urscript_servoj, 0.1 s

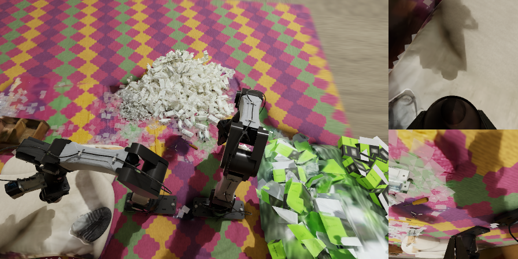R joints -12 96 73 -84 -19 43, 232 -125 114, -22 39 -90, -85 -53 -2, 3. L joints 81 73 60 -50 -26 -39, -26 437 171, -37 47 -80, 80 60 -2, 51. Camera -179 -30 907, 51 1 -86, 7 -100 2
servoj([-0.2104, 1.6821, 1.2683, -1.4740, -0.3390, 0.7467]) # right
rq_move(246) # right
servoj([1.4094, 1.2686, 1.0450, -0.8756, -0.4559, -0.6809]) # left
rq_move(113) # left

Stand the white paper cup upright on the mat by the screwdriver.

rq_move(255) # right
servoj([1.4027, 1.2650, 1.0432, -0.8740, -0.4532, -0.6829]) # left
rq_move(118) # left
